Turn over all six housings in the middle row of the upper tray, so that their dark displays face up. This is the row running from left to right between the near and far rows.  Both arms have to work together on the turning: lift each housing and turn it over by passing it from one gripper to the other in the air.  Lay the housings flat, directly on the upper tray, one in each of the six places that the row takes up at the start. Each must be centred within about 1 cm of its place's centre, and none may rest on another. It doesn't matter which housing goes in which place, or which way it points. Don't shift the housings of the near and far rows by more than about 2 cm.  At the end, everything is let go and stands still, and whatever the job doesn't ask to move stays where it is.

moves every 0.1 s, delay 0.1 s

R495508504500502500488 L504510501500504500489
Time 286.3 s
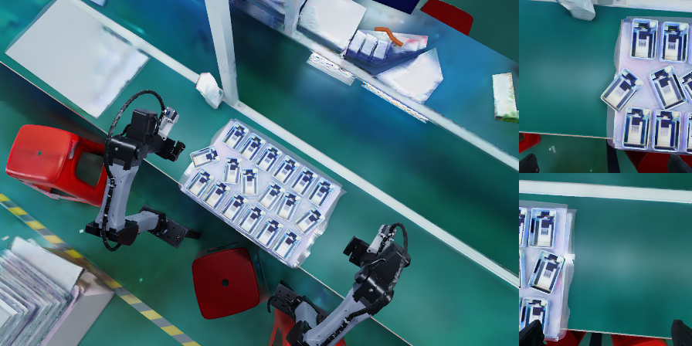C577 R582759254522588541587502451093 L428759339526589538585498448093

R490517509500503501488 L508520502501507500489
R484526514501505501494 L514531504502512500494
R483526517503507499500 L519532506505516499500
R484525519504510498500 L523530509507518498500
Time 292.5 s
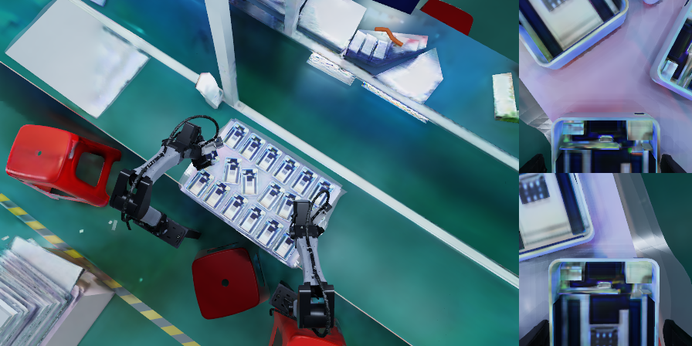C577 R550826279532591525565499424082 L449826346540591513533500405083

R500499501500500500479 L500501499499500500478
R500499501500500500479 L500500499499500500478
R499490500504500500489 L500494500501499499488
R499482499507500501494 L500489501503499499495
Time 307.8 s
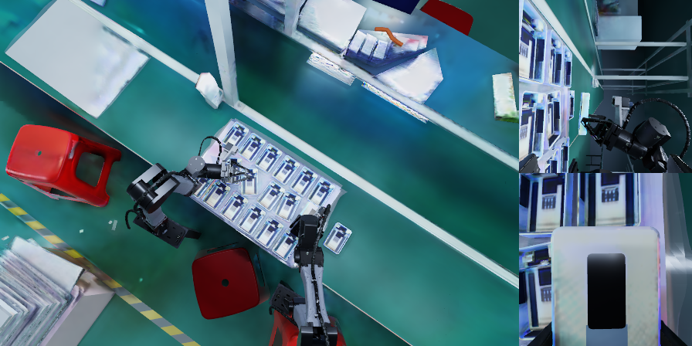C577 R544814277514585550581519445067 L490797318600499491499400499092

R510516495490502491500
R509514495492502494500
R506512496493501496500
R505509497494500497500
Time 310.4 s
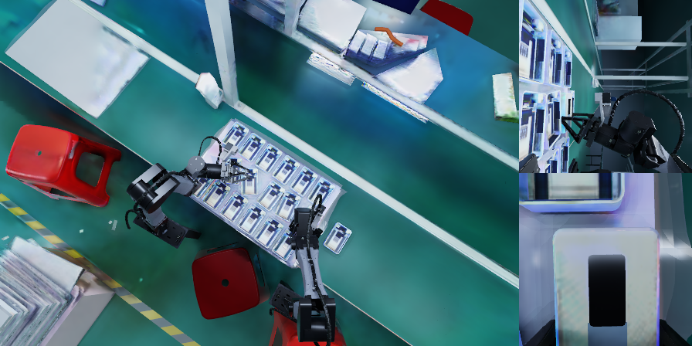C577 R547825276523592532582499443075 L490797319600499491499400499092

R500481501508500500500
R499473502511500500500
R498471500512500500500
R485486504506497501500
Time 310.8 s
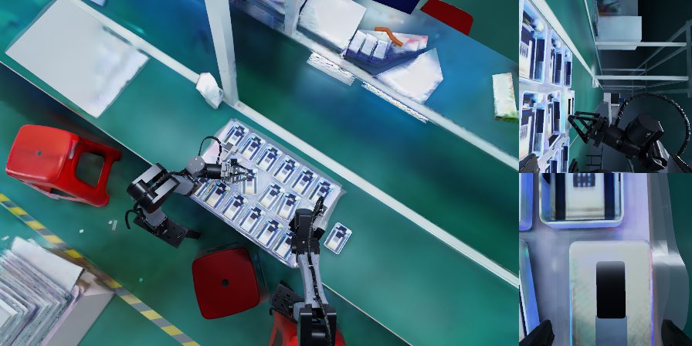C577 R547819277523589540582504443079 L490797319600499491499400499092

R471500509500494501500
R473507509498494501500
R473506513498495501500
R476504513499497501500
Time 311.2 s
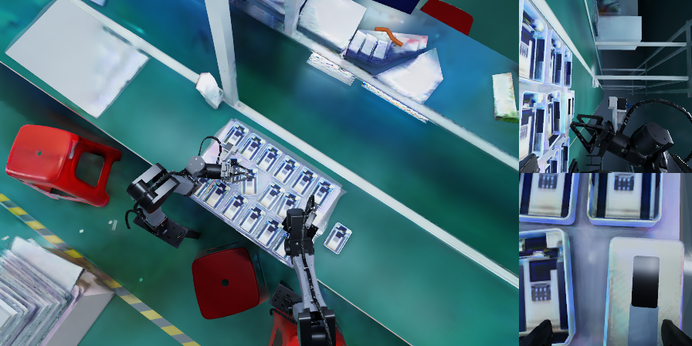C577 R540817280520588544586505450079 L490797319600499491499400499092

R475503515499497501500
R475504513499497501500
R481504509498499501500
R488503505
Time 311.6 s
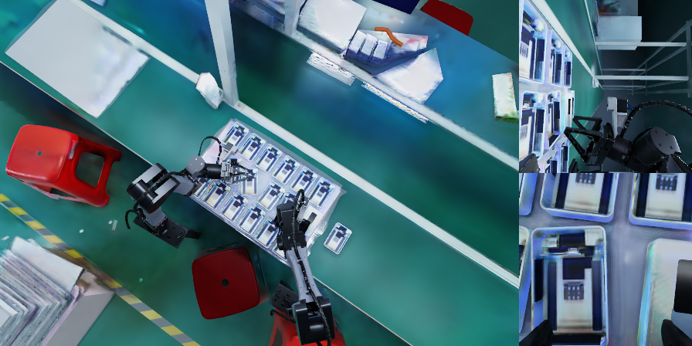C577 R532818284518588544589504455079 L490797319600499491499400499092

R491503504498500501500
R492504502
R491505502498500501500
R490505503498499501500
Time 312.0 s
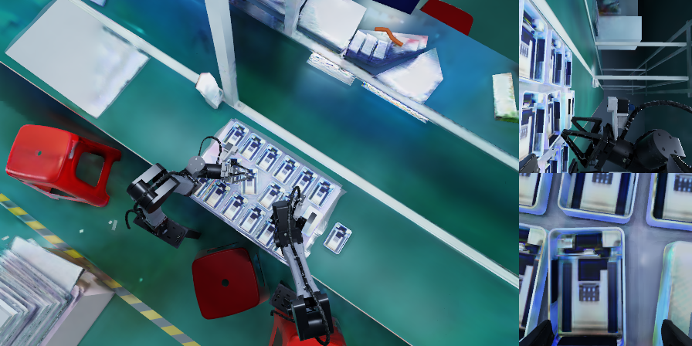C577 R529818286517588544590504456079 L490797319600499491499400500092

R490504503
R490503503
R491503502499500501500
R495504501
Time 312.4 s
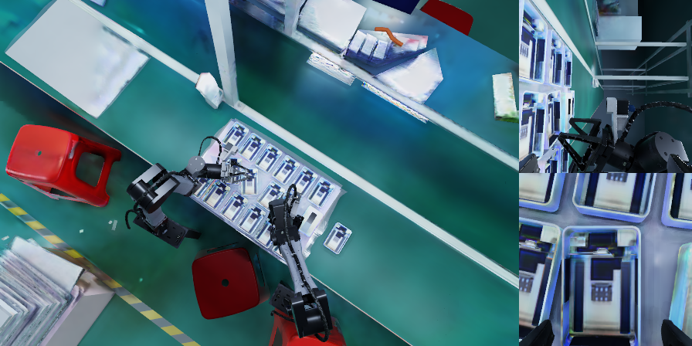C577 R526818288516589543591504458079 L490797319600499491499400500092

R498504500
R498504499
R498503500
R498503500
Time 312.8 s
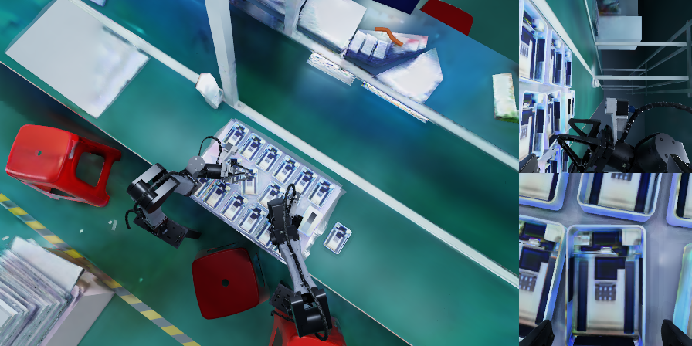C577 R526819288516589543591504458079 L490797319600499491499400500092

R499502500
hold
hold
hold
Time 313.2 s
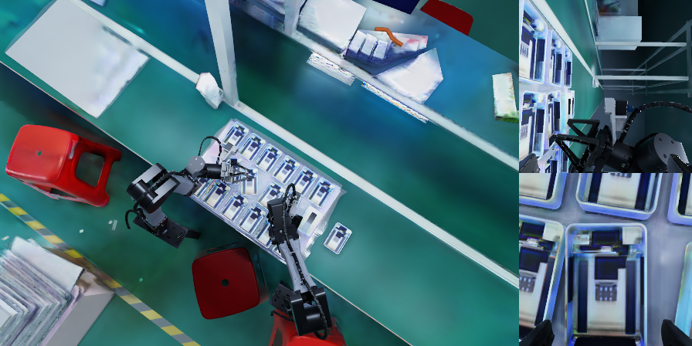C577 R526819288516589543590504457079 L490797319600499491499400500092

R499505499498500499500
R500510499497500499500
R500512499496500499500
R501511499496501499500
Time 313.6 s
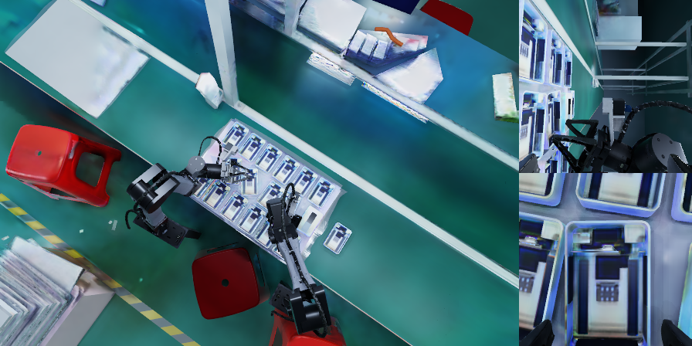C577 R525821288516590541590503457079 L490797319600499491499400500092

R501509500497501499500
R501508500497501499500
R501509499497501499500
R501507499
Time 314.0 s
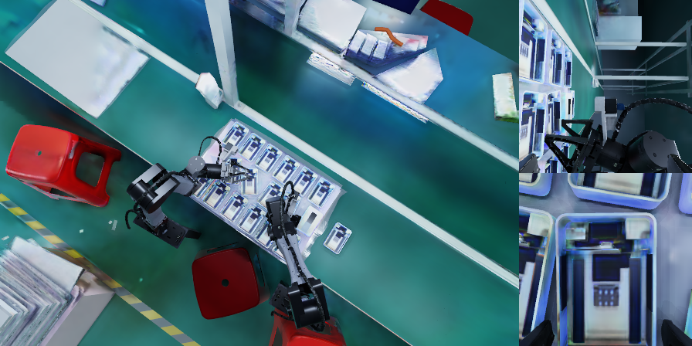C577 R525824288517591537590501456079 L490797319600499491499400500092

R501504499
hold
hold
hold
R501500499499500499482
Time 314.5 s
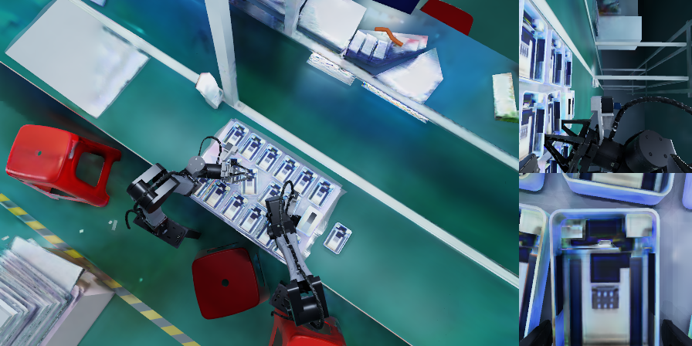C577 R525825288518592536590500456079 L490797319600499491499400500092

R501500499499500499482
R502491498502500500490
R503484496505500501494
R503473497509500502494
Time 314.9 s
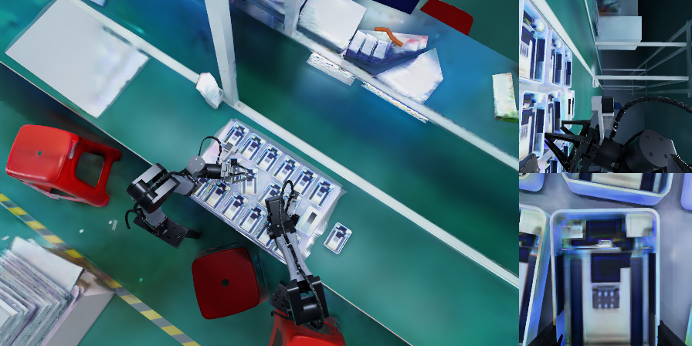C577 R525825288518592536590500456067 L490797319600499491499400500092

R503465497511501503494
R500469500511501507504
R497479501509501511500
R490486503509500517500
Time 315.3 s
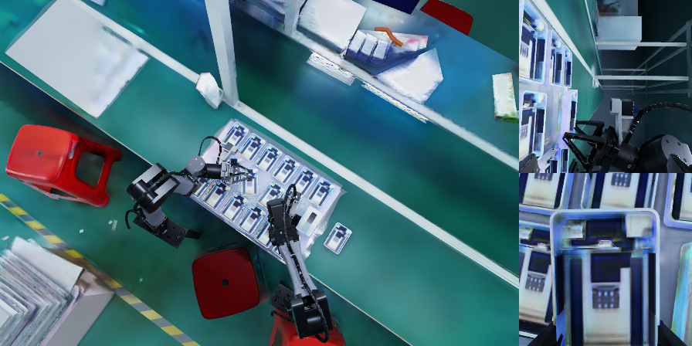C577 R525815288515588545589507456067 L490797319600499491499400500092

R483487507511499523500
R476482513514499527500
R471478518516498529500
R468475520517498530500
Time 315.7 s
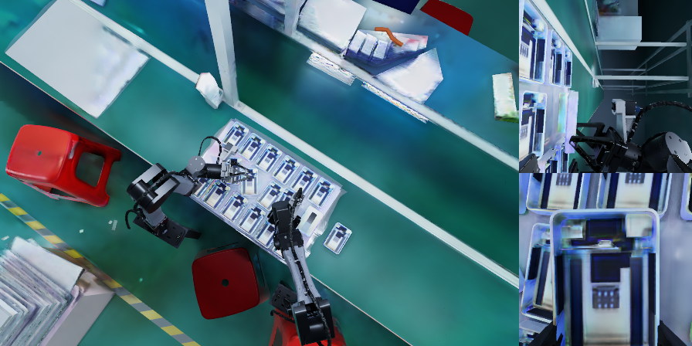C577 R522813289501586551586526456067 L490797319600499491499400500092

R468474520517498531500
R468472520518498531500
R468470521519498532500
R468468522519498532500
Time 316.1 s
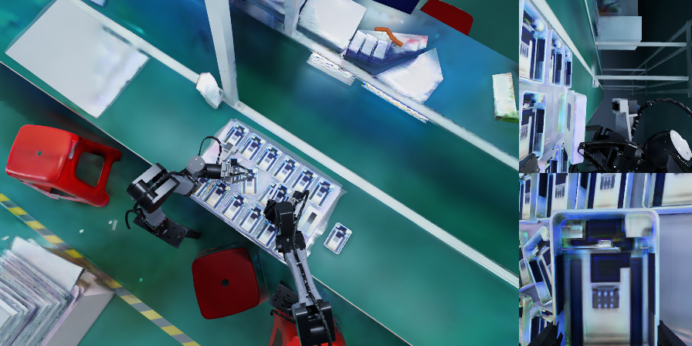C577 R515811293481577560575551458067 L490797319600499491499400500092

R468465522520498531500
R468463523521498531500
R469464522520497531500
R469468521520497531500
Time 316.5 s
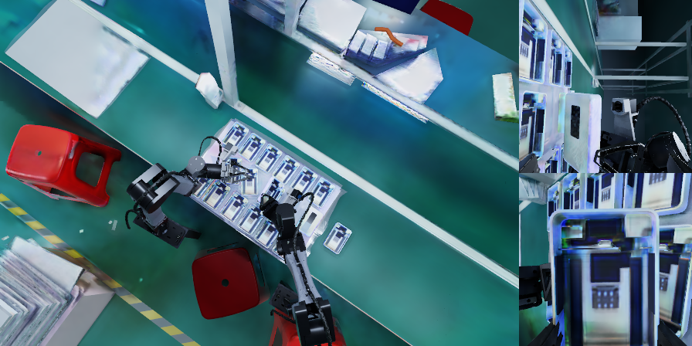C577 R507806299464561571557574465067 L490797319600499491499400500092

R469470520520497531500
R471472517520497531500
R471471515521496531500
R477469512523496531500
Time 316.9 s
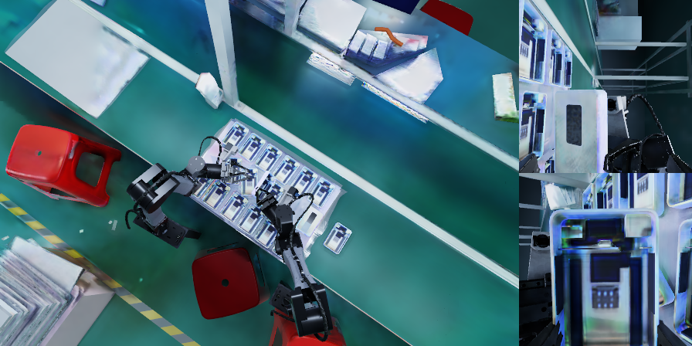C577 R500805304452541578535590473067 L490797319600499491499400500092

R483467508524497530500 L500499500
R488465503523497526500
R491462499521496522500 L500499500
R493462497519496515500 L507498496
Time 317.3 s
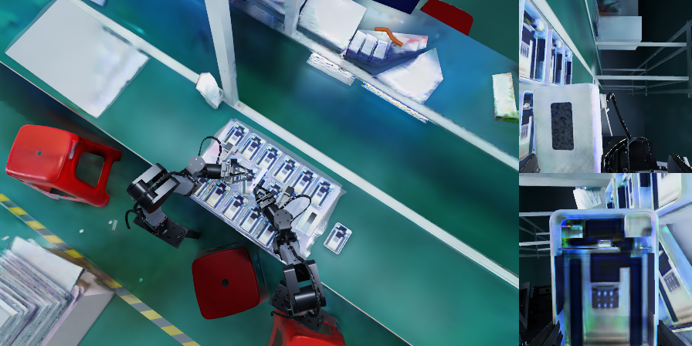C577 R497806308447520582511598483067 L490798319600500491499400500092

R495467495515496510500 L513498493
R496475493511496506500 L513497493
R496483493508496503500 L515497493
R496488492507496502500 L514496496
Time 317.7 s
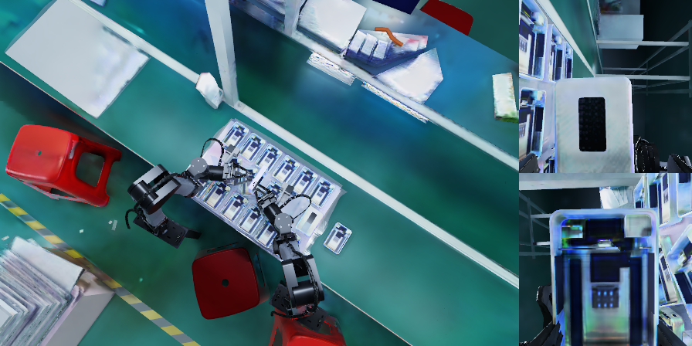C577 R496800309446507584501600492067 L492798316600500491500400500092

R496490492506496501500 L515496497
R497491494505496501500 L513497497
R497492496504497500500 L512498498
R499494498503498500500 L512500497
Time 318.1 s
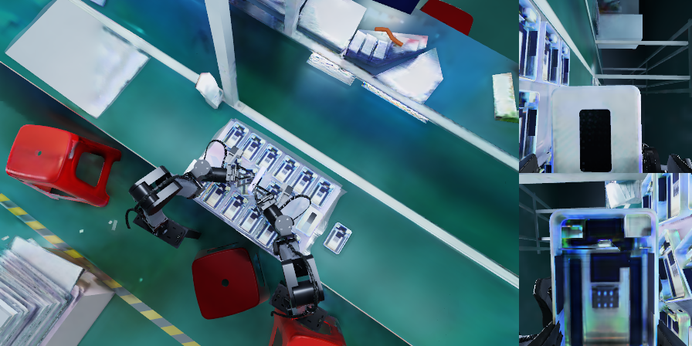C577 R495798308443504582500600496067 L495797315600500491500400500093

R500497499 L513500497
L512501497
L509501499
L507503500
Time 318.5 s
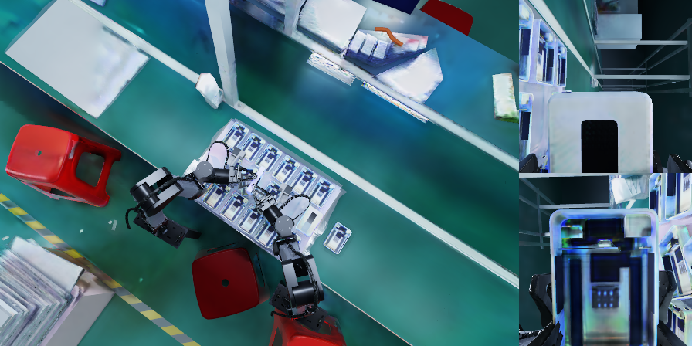C577 R495797307442502581499600498067 L497796313600499491499400499093

L506503501
L506503500
L505503500
L505503499
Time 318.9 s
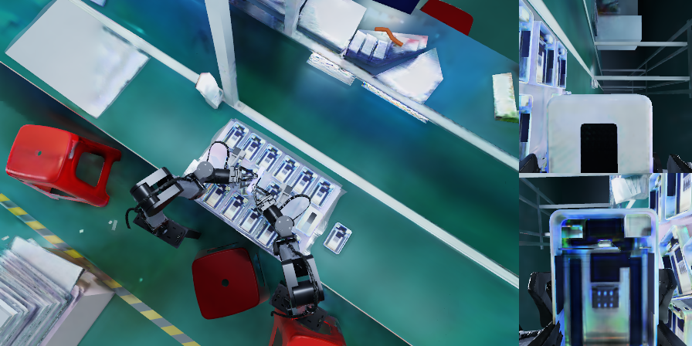C577 R495797307442502581499600498067 L498796314600499492499400499093

L504503500
L503502500
hold
hold
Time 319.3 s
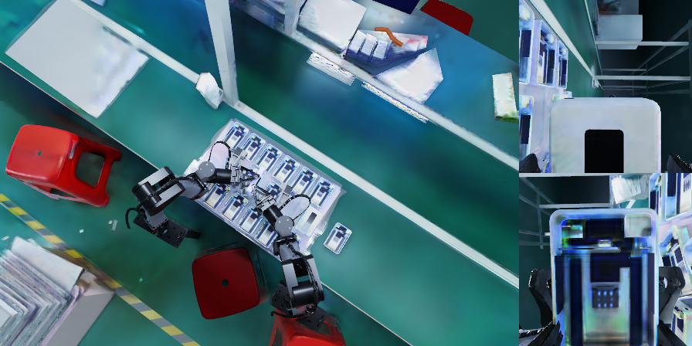C577 R495797307442502581500600498067 L499797314600500492499400499093

hold
hold
L500501500500500500468
L500501500500500500468
L500501500500500500483
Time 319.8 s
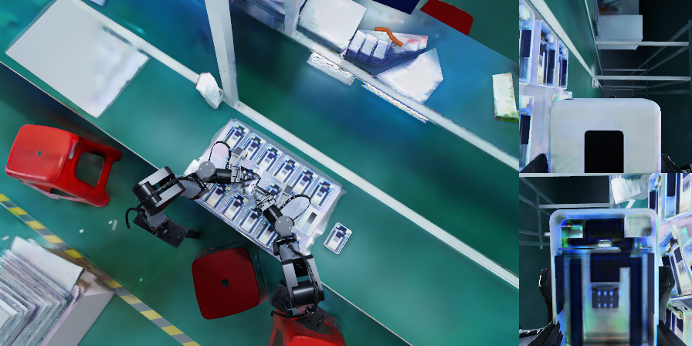C577 R495797307442502581500600498067 L499797314600500492499400499073

L500501500500500500494
L500501500500500500494
L500501499500500500494
R500499500500500500526 L500501500500500500504
R500499500500500500526 L499500500
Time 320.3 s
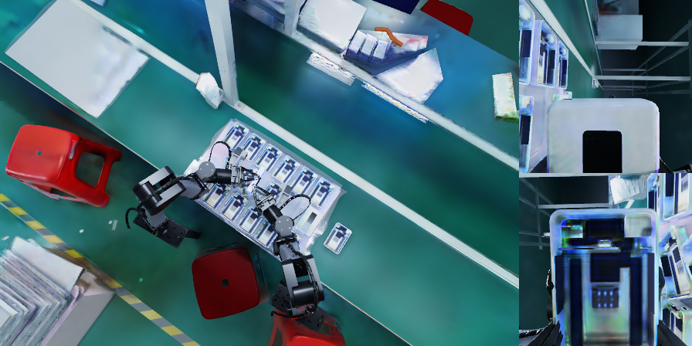C577 R495798307442502581500600497071 L499797314600500492500400500067

R509499495500500500517 L495499502
R518499490 L490498505
R527499489 L485498507505502503500
R531496492 L482499508509503506500
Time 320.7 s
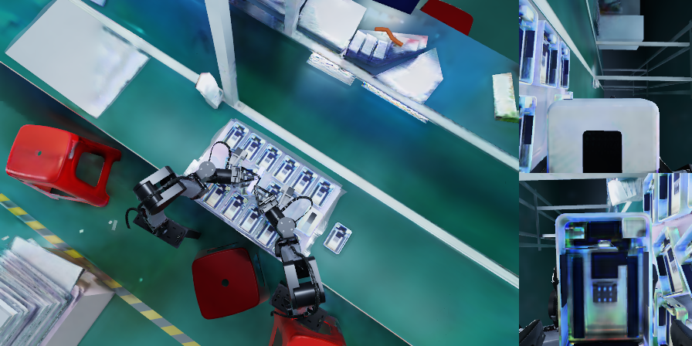C577 R498798305443504582500600496092 L499798314600500492500400500067

R533495496502498500500 L477498508514506510500
R534494498503497500500 L475496507518509513500
R534494500503496500500 L472499509520510515500
R533494500502495500500 L470504510521511517500
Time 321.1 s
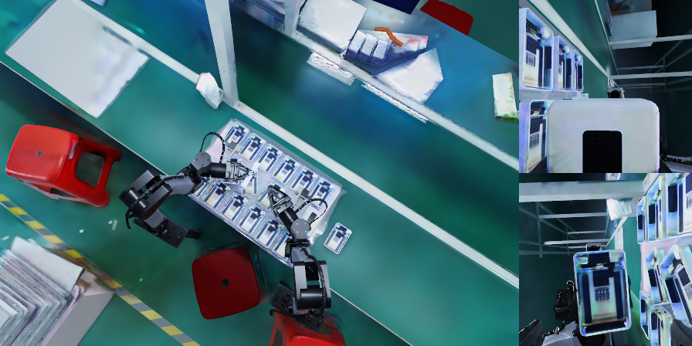C577 R511798305446504584500600495092 L493797320599510491509402485067

R523494499502495500500 L467514507519512519500
R514494500502495500500 L464520505518513520500
R503496500502495500500 L463521502518513520500
R498497501501495500500 L462519501518513519500
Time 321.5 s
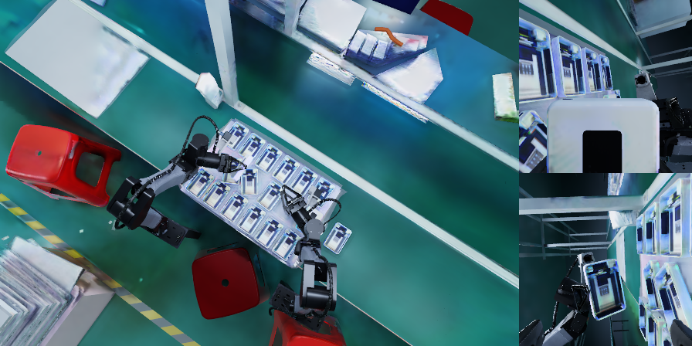C577 R521797305446502584499600497092 L485798327595530489524411462067

R497498501501496500500 L462515500519513518500
R498498502 L462513503520512517500
R499499502 L462513505520511518500
R500499502 L462513507520511518500
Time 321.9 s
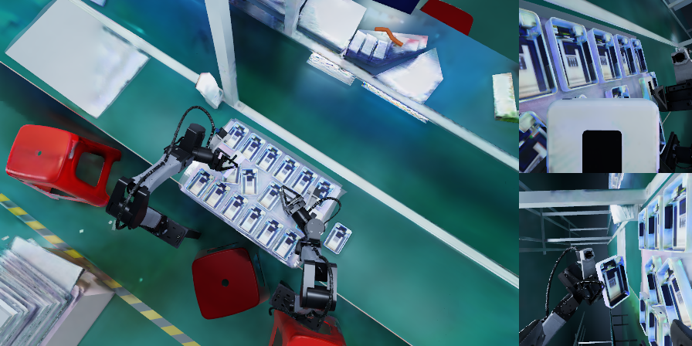C577 R520797305443502582499600497092 L475803332587548489534426442067

R500500502 L462514508519511518500
R500502501 L462515509519510518500
R500503501 L462516509518510519500
R501503501 L463514510519509518500
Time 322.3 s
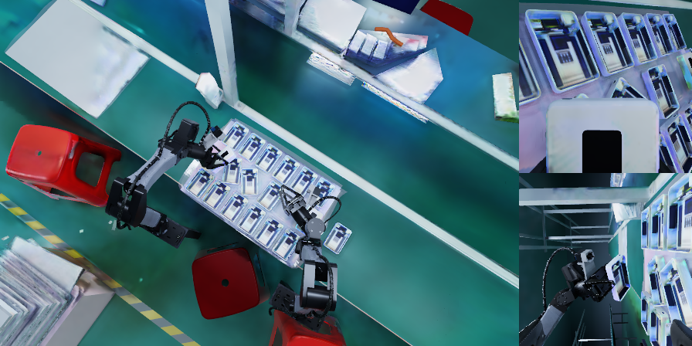C577 R520796305442501582499600498092 L465806336577564494538447424067

R501502501 L463512512519509518500
L463512514520509518500
L466509514520509517500
L469507514521509517500
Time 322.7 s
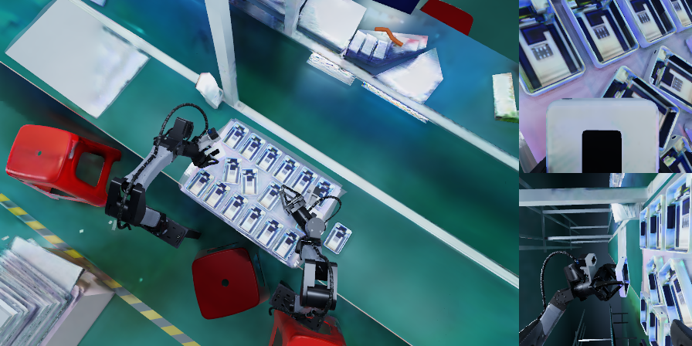C577 R520796306442501582499600498092 L455811341564577503539471412067

L476505510522508517500
L480505507522508516500
L486504503519506513500
L492504501516505511500
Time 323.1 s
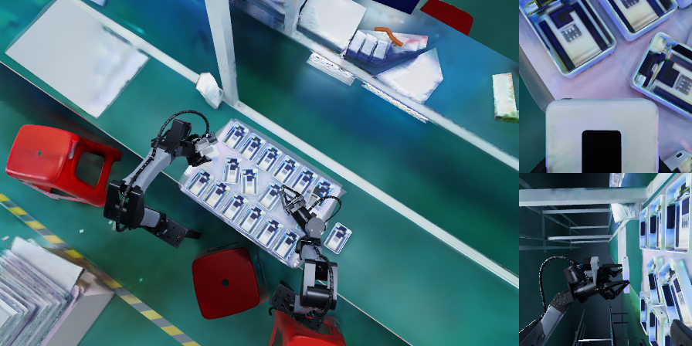C577 R520796306442501582499600498092 L448814345551585515534496406067

L496510501507503508500
L497514500501501505500
L497513500498500503500
L497516498495499502500
